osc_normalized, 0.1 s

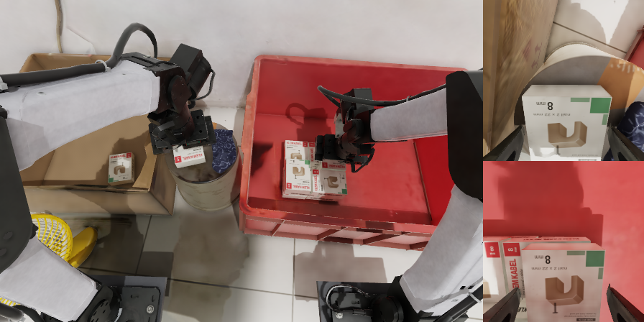R 374 -241 83, 25 -3 -97, -7 -100 1, 84. L 329 136 210, 14 2 -99, 26 -97 1, 83. Camera 46 6 730, 43 1 -90, 3 -100 0

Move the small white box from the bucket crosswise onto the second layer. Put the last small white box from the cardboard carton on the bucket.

[0.003, 0.000, 0.065, 0.000, -0.010, 0.000, -0.84, 0.011, -0.005, 0.079, -0.010, -0.029, 0.000, -0.83]
